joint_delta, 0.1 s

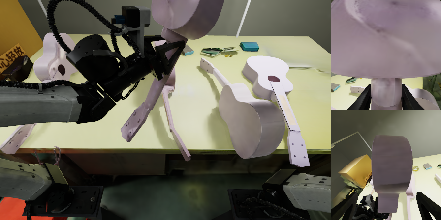R joints 32 66 116 -56 0 30, 227 -157 576, 85 52 -10, 41 -76 -50, 94. L joints -44 76 41 51 12 -8, 280 -17 364, 53 -80 27, -84 -53 8, 45. Camera -90 -1 549, 64 1 -77, 2 -100 0

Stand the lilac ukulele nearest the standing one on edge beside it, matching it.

R494502499502491500500 L495497500496489499455
